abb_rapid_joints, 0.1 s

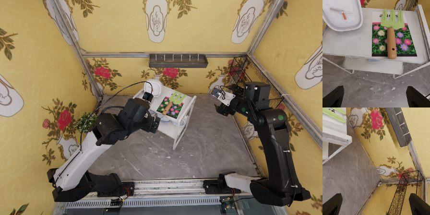R joints 10 71 106 -64 -1 -57, 311 -248 433, 85 16 -49, 51 -46 73, 92. L joints -52 75 107 -73 -18 -16, 229 101 395, 68 -36 -63, -46 -89 1, 91. Camera -130 61 894, 64 -2 -77, -2 -100 1
T_ROB_R: MoveAbsJ [9.7,71.3,105.5,-64.0,-0.9,-57.2], vmax, fine, tool0;
T_ROB_R: g_MoveTo 91.7;
T_ROB_L: MoveAbsJ [-51.8,75.3,106.6,-73.4,-17.8,-15.8], vmax, fine, tool0;
T_ROB_L: g_MoveTo 91.0;

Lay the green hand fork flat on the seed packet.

T_ROB_R: g_MoveTo 92.2;
T_ROB_L: MoveAbsJ [-51.1,73.0,104.6,-74.9,-16.9,-15.0], vmax, fine, tool0;
T_ROB_L: g_MoveTo 92.2;
